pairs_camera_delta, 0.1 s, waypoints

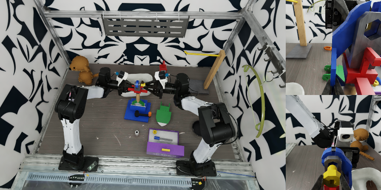R 17 -48 841, -99 -11 9, 15 -82 56, 21. L -43 -42 920, 99 15 -7, -16 81 -57, 5. Camera 925, 0 -57 -82

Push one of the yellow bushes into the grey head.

R: position x=-5 y=-1 z=+2 rotation rx=+0.0 ry=+0.1 rz=+0.6 grip=-21 | L: position x=+0 y=+0 z=+0 rotation rx=-0.2 ry=+0.3 rz=+0.3 grip=-3
